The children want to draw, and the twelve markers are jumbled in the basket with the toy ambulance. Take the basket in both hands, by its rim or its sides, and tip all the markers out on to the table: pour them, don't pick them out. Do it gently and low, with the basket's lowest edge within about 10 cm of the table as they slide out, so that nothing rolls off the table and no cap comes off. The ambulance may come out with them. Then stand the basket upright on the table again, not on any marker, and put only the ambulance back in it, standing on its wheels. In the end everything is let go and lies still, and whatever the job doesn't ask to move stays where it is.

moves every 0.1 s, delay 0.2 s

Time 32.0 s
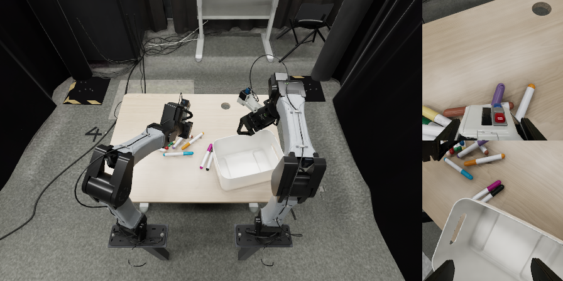C557 R536668374450586511569531565073 L480694397518568571594510466056

R454491513505484514500 L515474471523516508490
R454492512505483514500 L514475472523516508490
R454492512505483514500 L514476472523516508490
R466494510505487511500 L510483479515511507490
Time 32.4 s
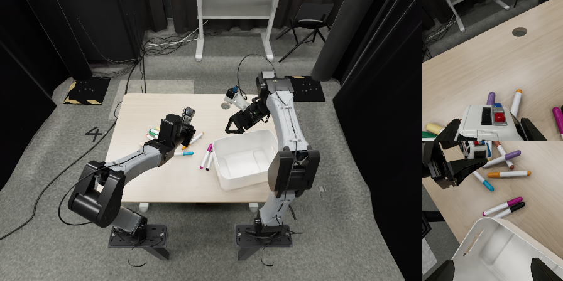C557 R524667375440580505555537574073 L484687390528549583587524457056

R468493509505489511500 L510485480514511507490
R469492509505489510500 L511483481515511505490
R468493509504489510500 L511482479515511505490
R475496509503491509500 L509486483511509504490
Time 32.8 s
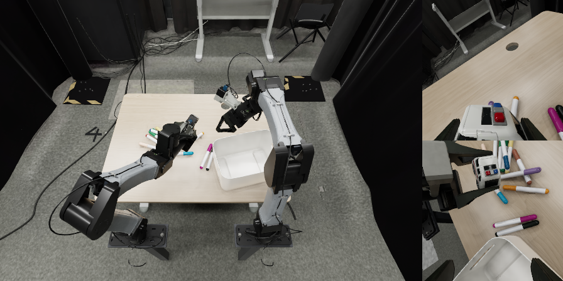C557 R516666376434575500545539580073 L487683386533537587582535454056

R478496508503492508500 L510487485510509503490
R479495508504492508500 L510488485510509503490
R478495508504492507500 L511488484509509503490
R479496508504492507500 L510488485509508502490
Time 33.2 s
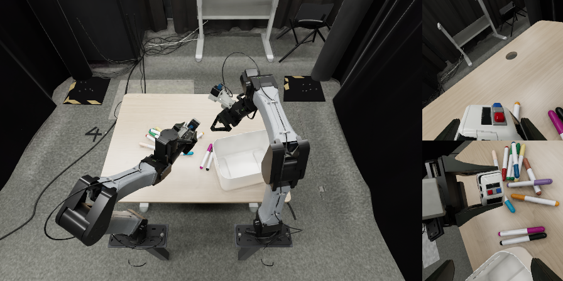C557 R511666377431572496538541583073 L488681383537530588578542453056

R480496508503492507500 L510487486509508502490
R480496507503493507500 L509488485509508502490
R480497506503493507500 L510488485508508502490
R483497505502494506500 L509490487507507502490
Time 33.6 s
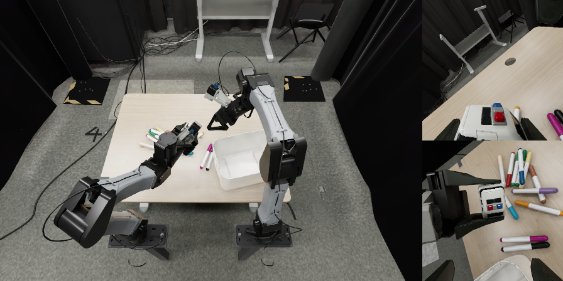C557 R508666378429570494534541585073 L489679382540525588575546453056

R486497506503495505500 L508491489505506501490
R488498507503496505500 L506492490504505501490
R489498506502496504500 L506492491504505501490
R489498505502496504500 L506492491504505500490
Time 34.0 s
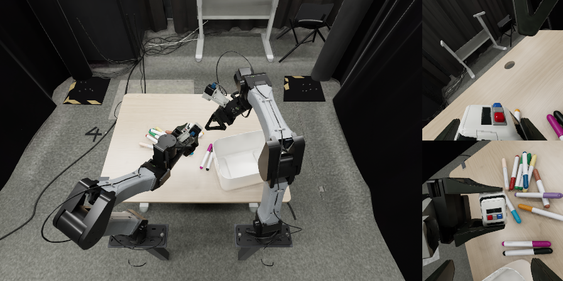C557 R506665378428569493532542585073 L490678381542523588574548453056

R489498505502496504500 L506493491503505500490
R489498504502496504500 L505493491503504500490
R489498504502496504500 L505493491503504500490
R489498504502496504500 L505493491503504500490
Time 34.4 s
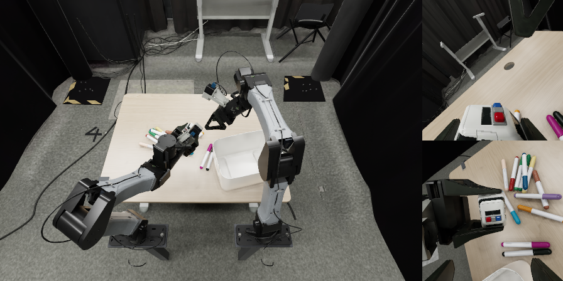C557 R506665378428569493531541585073 L490678381542522588574548452056

R489498504502496504500 L505493491503504501490
R489498504502496504500 L505493491503504501490
R491499504501497503500 L505493492503504500490
R495499504501498502500 L505494492503504500490
R498499503 L505494492503504500490
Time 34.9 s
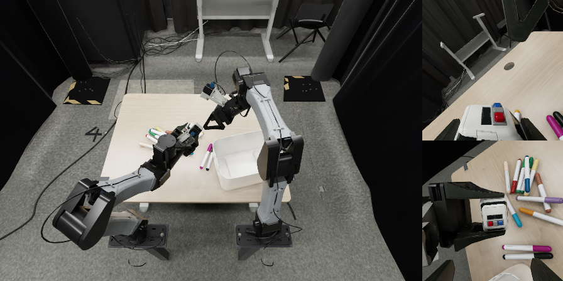C557 R504665378426567492528542586073 L490678381542522588574548452056

R499499502 L505494492503504501490
L505494492503504501490
L505494492503504500490
R493505500 L505494492503504500490
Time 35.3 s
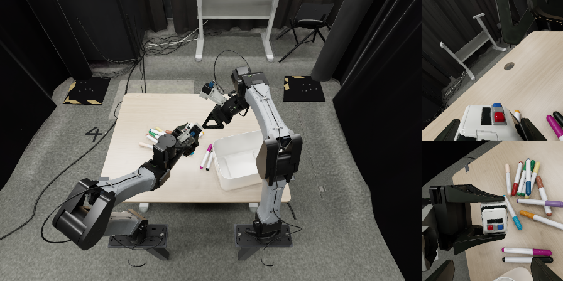C557 R503665379426567492527541587073 L490678381542522588574548452056

R488510500502499500500 L505494491503504500490
R481518496500499499500 L505494492503504500490
R481521491498501498500 L505494492503504500490
R484519489498502497500 L505493492503504500490
R493509489497503497500 L505493492503504501490
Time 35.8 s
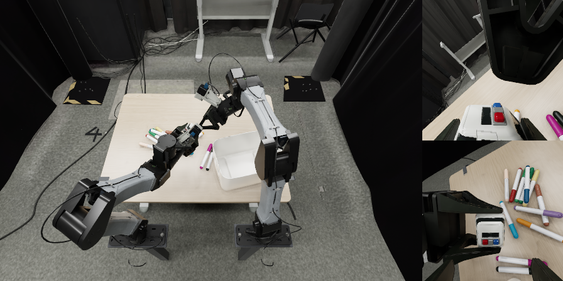C557 R497670381425566493523537590073 L490678380542522588573548452056

R496504491499503497500 L505493492503504501490
R497502493501503497500 L505493492503504500490
R496504492500503497500 L505493492503504500490
R497505492500503496500 L505493492503504500490
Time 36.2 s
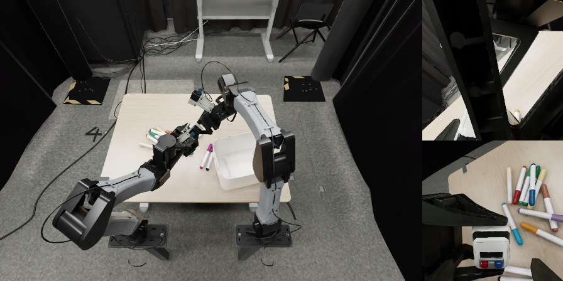C557 R493674379425566492523537590073 L490678380542522588573548452056

R497504491500502497500 L505493492503504500490
R496503490500502497500 L505493492503504500490
R495502490 L505493492503503501490
R497501491500502498500 L505495493503503501490
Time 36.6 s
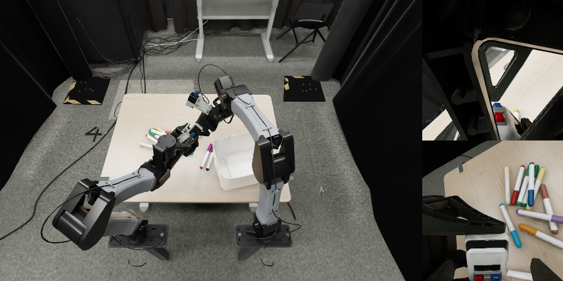C557 R490676379426567493524536590072 L490678380543522588573548452056

R501499493500502498500 L504496494502503501490
R503498494500502498500 L502497495
R504497494500502498500 L502497495
R504497494500502498500 L503497495
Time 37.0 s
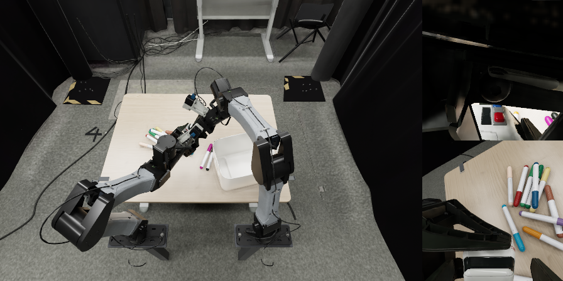C557 R489677378426567493524536590072 L491677380544521587573549452056

R504497494500502498500 L502497495
R504497494500502498500 L502497495
R504497494500502498500 L502497495
R503497495 L502497495
R502497496 L501498496
R500498498 L501499497
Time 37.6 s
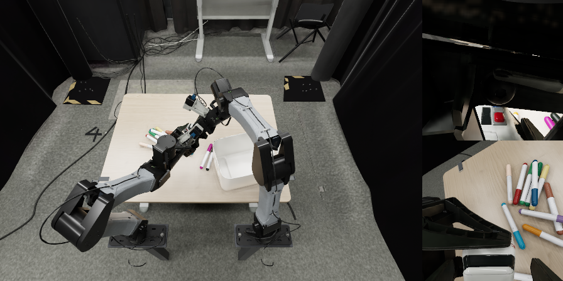C557 R490677378428569494526536590072 L491676379545520587572549451056

L501500497
L501501498
L501501498
L501501498
L501501497
L501501498
L501501498
L501501498
L501501498
R500499499500500500460 L501501498
R500499499500500500460 L500501498
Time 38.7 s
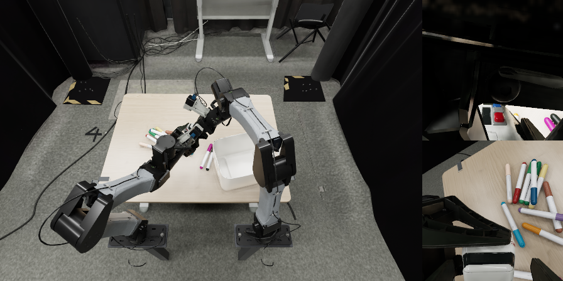C557 R490677377428569494527535590072 L491676379545520587572549451056

R501500500500501500460
R502501501500501500460
R502501502500501500461
R502501502500501500461
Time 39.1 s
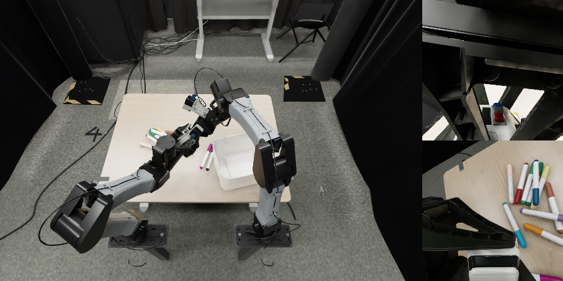C557 R489677376428569494526535590040 L491676379545520587572550451056

R502500502 L500499500500500500524
R502500502 L500499500500500500524
R502500502 L500499500500500500519
R502501502
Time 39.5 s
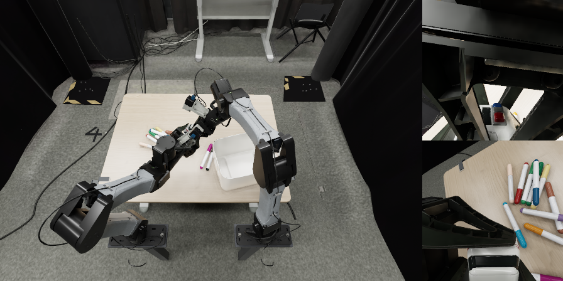C557 R489676376428569494526535590040 L491676379545520587571550451078

R502502503
R502501503
R502501503 L497498493
R502501503 L493497487
R502501503 L487494477
R502501503 L484494471
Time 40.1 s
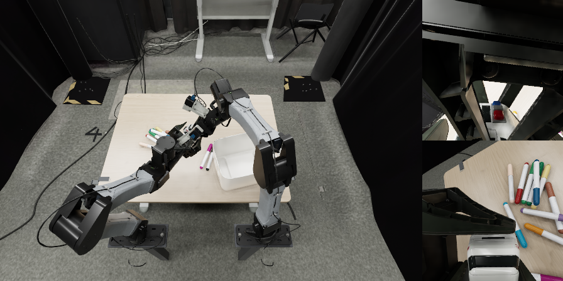C557 R489676376428569494526535590040 L491676377546521586571550450078

R510499501502498497490 L482491467
R518496498503495495490 L480489467
R517494500505495495490 L485491477
R525489505511492493490 L485490478
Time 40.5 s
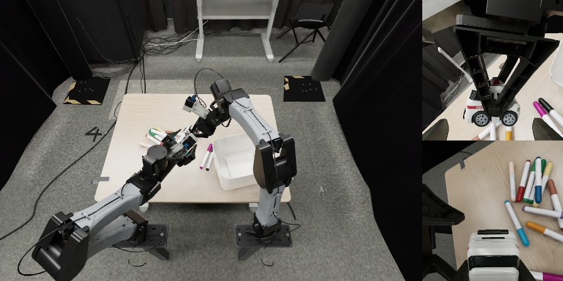C557 R491678373430571489525539589040 L485673365547521586570550449078

R535489503512489490490 L483492474
R534490504513489491490 L485494476
R537492506516487490490 L491490488502498498500
R541495501516485488490 L496497498
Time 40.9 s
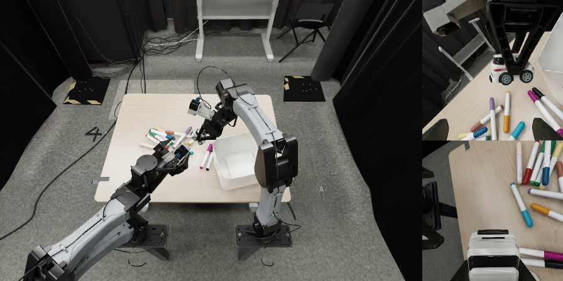C557 R499675371436576487521534592040 L480669355547519586570551450078

R536494502515487489490 L498502502
R539494502517486489490 L499502502
R542495500517485488490 L499502502
R537496500515487489490 L499502502
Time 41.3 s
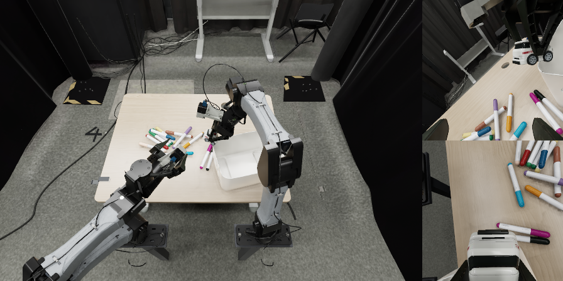C557 R510674369445583487512523597040 L479668354547518587571551451078

R539500498514486488490 L500502501
R543505495513485486490 L500502501
R537507495510488488490 L499502502
R540509493509487486490 L499502502
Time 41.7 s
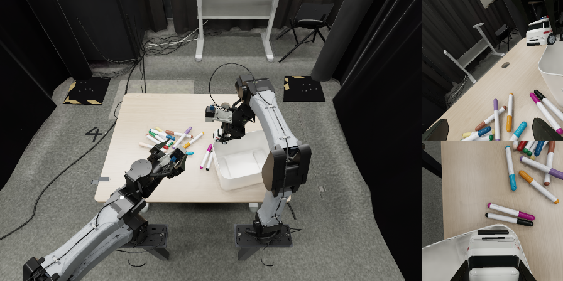C557 R520672368454589494502507600040 L479668354547518587571551451078

R543511491509486484490 L499502502
R539511493507488486490 L499501502
R540513493505488485490 L499502502
R543517492503487484490 L499502502
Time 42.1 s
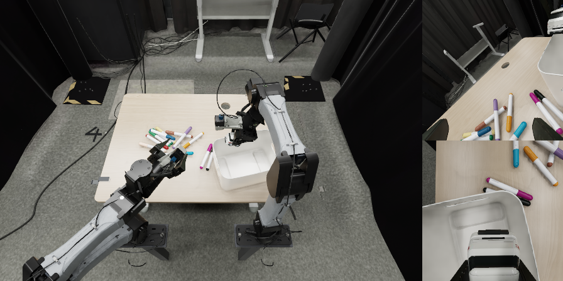C557 R531674366465594499491498600040 L479668354547518587571551451078

R538517493501488485490 L499502502
R533525495500489487490 L499502502
R528534497499491489490 L499501502
R524533497498493491490 L499502502
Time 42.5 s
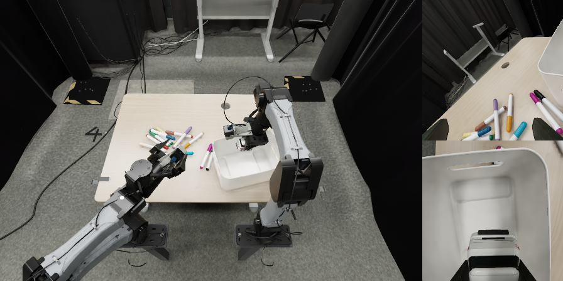C557 R540678363477597499481497598040 L479668354547518587571551451078

R518535497497495493490 L499502502
R513539499498496495490 L499502502
R510544498497498496490 L499502501
R510545497496499496490 L500502501
